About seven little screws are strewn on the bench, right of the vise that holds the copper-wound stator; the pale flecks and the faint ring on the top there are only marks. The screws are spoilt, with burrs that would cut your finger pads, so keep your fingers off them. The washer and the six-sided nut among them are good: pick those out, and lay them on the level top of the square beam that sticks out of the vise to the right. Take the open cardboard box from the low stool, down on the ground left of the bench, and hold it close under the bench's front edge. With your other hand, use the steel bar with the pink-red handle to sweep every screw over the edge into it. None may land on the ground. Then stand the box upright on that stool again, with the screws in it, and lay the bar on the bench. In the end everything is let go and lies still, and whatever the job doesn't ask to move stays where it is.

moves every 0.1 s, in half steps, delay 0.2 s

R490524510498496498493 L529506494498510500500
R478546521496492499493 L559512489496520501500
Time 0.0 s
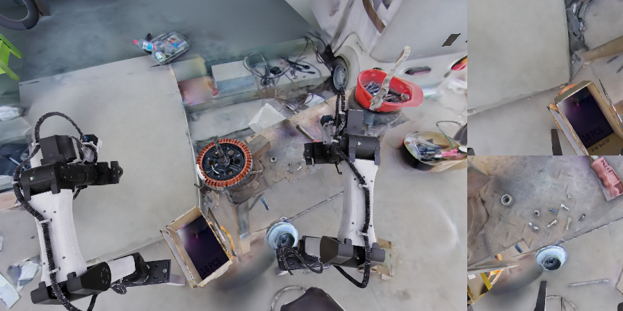C559 R571666350494588547600503508094 L396665331497587550600500506094

R471564530493490497500 L582516482494528501500
R477542529500492498500 L559508478498518500500
R479540537502492498492 L554506475498516500500
R477546541501492496492 L562510472496516501500
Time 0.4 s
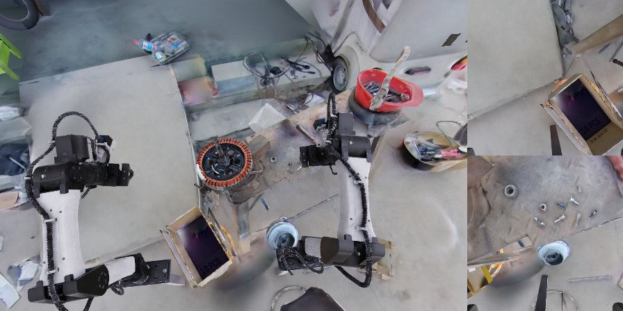C559 R567675352491591541599504514088 L408667331505588547600500490094

R470560545497490496500 L578514471494522501500
R478546535499494496500 L556512475496514501500
R481544536502494498493 L549512470496512501500
R477546537502494498493 L553516467496514503500
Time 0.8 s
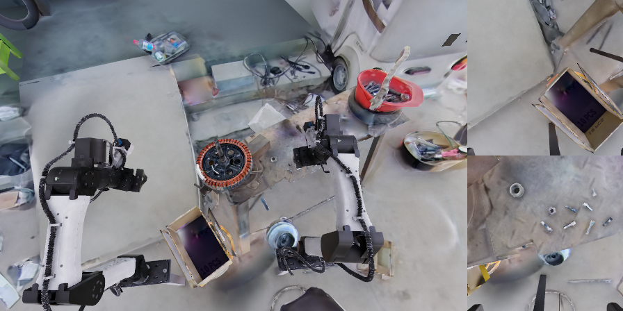C559 R563684356490592538598503519080 L420669329512589545597499476094

R470560543497492496500 L570518464496522503500
R476548535497494496500 L550512472498514500500
R476550535499494496492 L544514473498512500500
R476550535500494498492 L547520471498514502500
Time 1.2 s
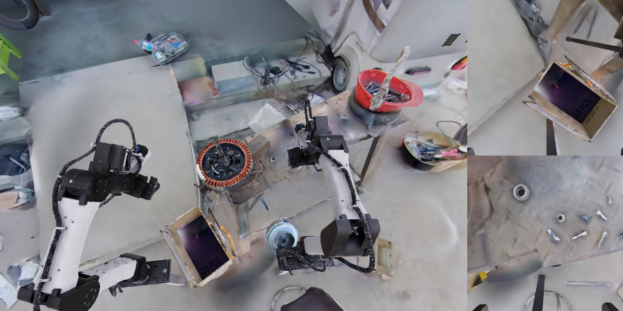C559 R559692360489593535597503524074 L430672324517590540593499463094

R469562539497490496495 L564526461498520502500
R476550533498492498500 L544516473500512500500
R476550533499492496493 L538516474502510500500
R474552534499492496493 L541518472504512501500
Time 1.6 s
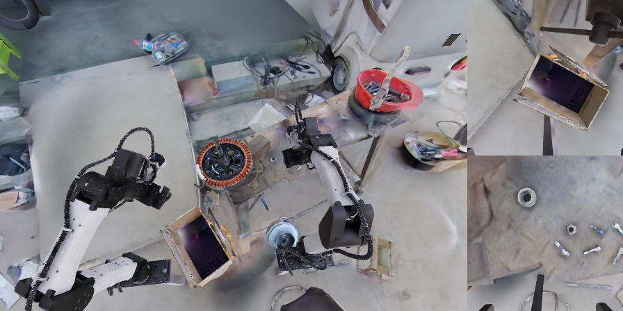C559 R555701364488594531596503528066 L440677319520592533587499451094

R466564537497488496500 L557528458502520502500
R475554527495490497500 L541518470504512501500
R475554529497490496492 L535520473504510499500
R472554532497490496492 L539524468504510499500
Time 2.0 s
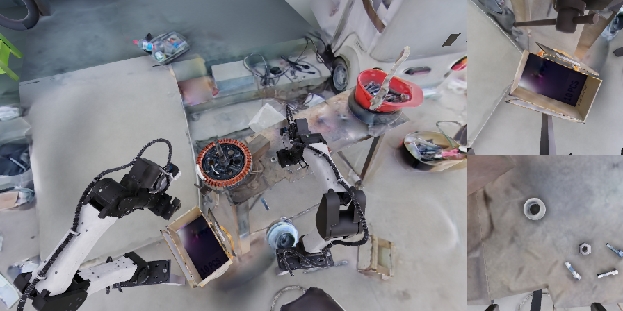C559 R551710369488595528595502532060 L448681312523593529580499441094

R464566537495486497495 L547532456502516502500
R475554527495490497500 L535520469504510499500
R485528519500494498500 L532522474504508499500
R492500514506496499500 L535528469504510499500
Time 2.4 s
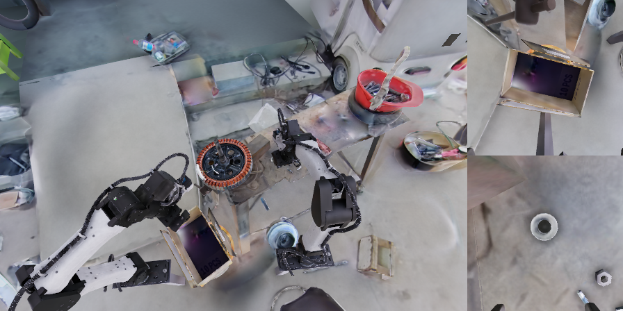C559 R548718372488596525593503536052 L455686307524594526574499433094

R494496509 L543540457502516500500
R495496505 L531528470502510500500
R496496503 L528530476504510497500
R496498501 L532536474504512497500
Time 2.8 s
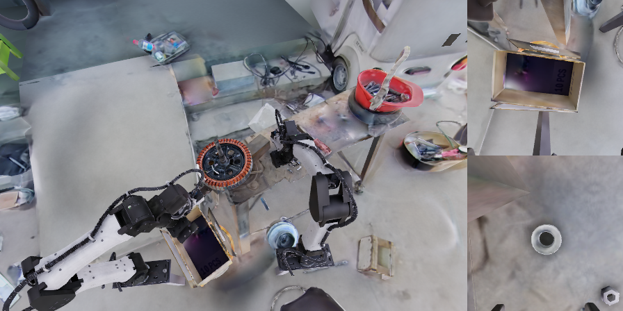C559 R547720374487596525593502538052 L462693299525595521565499424094

L538554462502518500500
L529536472502512498500
L528540478504506497500
L528548478504504497500
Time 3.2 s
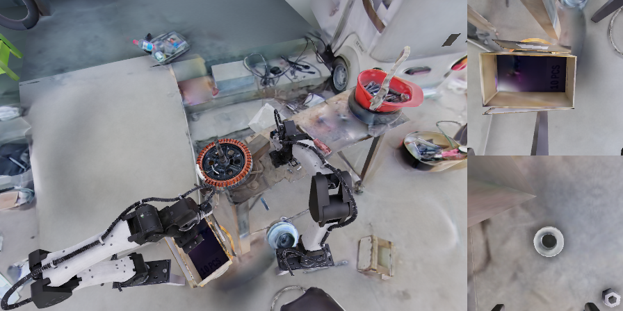C559 R546720374488596526592502539052 L467700292526595517557499418094

L531568470502504500500
L522548479
L522552486502494498492
L524558485504492497492
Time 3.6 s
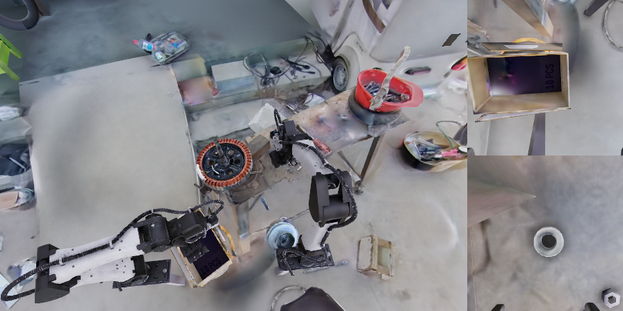C559 R546720374488596526592501539052 L470709287526596514552499414094

L522578475502492500495
L517558484502490500500
L517556491504488497495
L517560493505488495495
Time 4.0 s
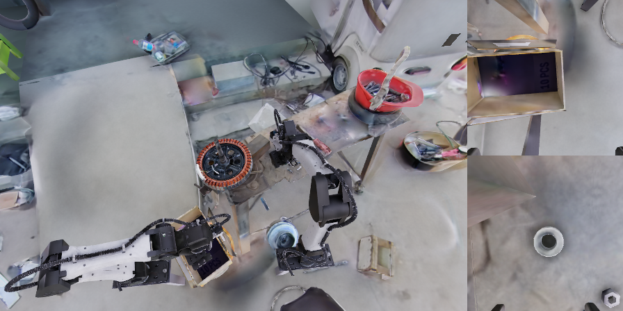C559 R546720374488596526592501539052 L472719282524596513552499414087

L511580484504490497500
L508562490502490500500
L511558494503490495495
L515560493505490493495
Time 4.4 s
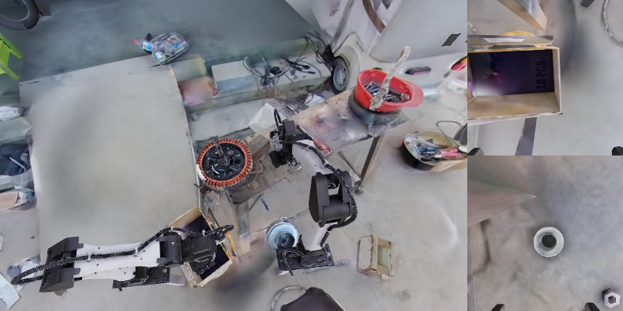C559 R546720374488596526592501539052 L472730279523596513553499415082

L509580484504490497500
L506560491504492499500
L511558494503490495495
L513560495505490493495
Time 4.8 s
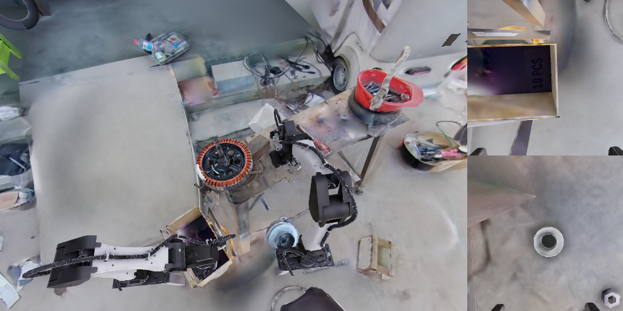C559 R546720374488596526592501539052 L473741275522597513554499416078

L508582488503490495500
L505562493504492497500
L509558496503490493500
L516560497504490491500
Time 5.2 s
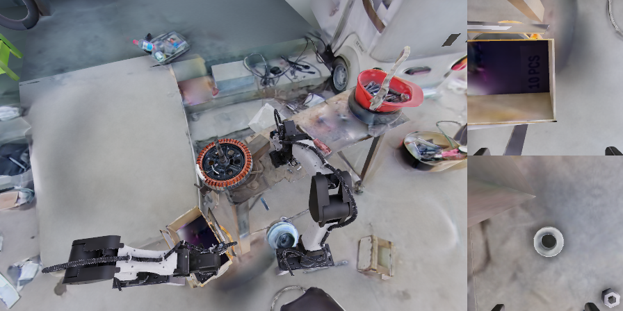C559 R546720374488596526592501539052 L473751273521597513556499417074

L506580491503492495500
L503562493504492497500
L508558498505492493500
L513560502506494489500
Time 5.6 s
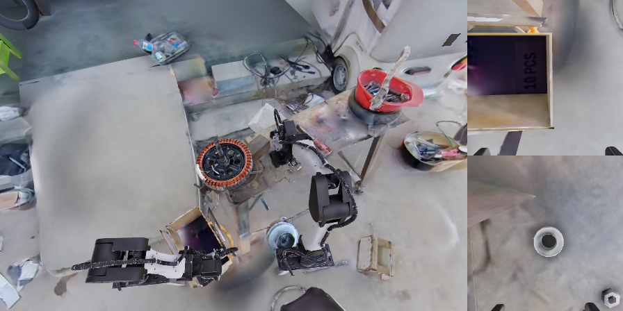C559 R546720374488596526592501539052 L472764271519597513557500418074

L502576502505494493500
L496560503505494495500
L507546505505494493500
L513536506504496491500
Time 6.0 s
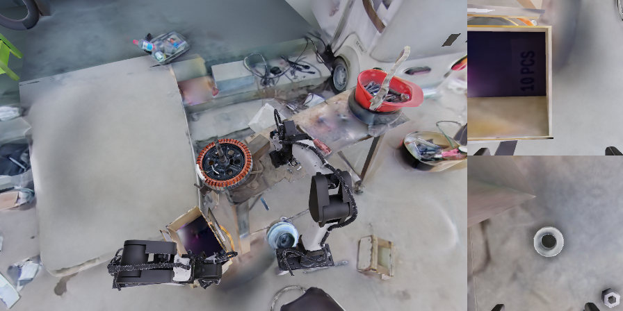C559 R546720374488596526592501539052 L472775270519597513558500418074

L505540505505496493500
L501536506505496495500
L503528506505496495500
L503522506506496497500
